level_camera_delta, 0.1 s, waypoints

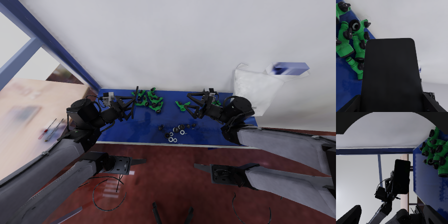R 87 367 234, -89 1 45, 0 100 -2, 91. L -185 404 246, 68 28 68, 30 -95 10, 82. Camera 562, -1 90 44, 100 2 0

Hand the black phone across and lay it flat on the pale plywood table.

R501504501498501498501 L439506503496484524458
